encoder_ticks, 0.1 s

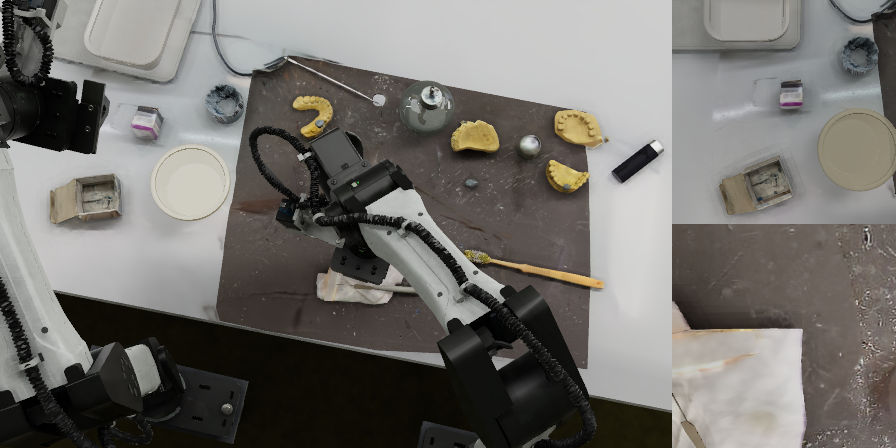R joints 44 105 71 -57 0 -41, 231 0 44, -1 -2 -100, 100 -10 -1, 29. L joints 34 81 102 -87 16 31, 261 339 310, 47 -1 -88, -2 -100 0, 94. Camera 4 -10 1101, 23 5 -97, 22 -98 0
2550,3246,2851,1402,2051,1587,29,2431,2971,3213,1057,2225,2403,94

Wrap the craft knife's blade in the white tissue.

2546,3259,2820,1452,2051,1576,31,2431,2971,3213,1057,2225,2403,94
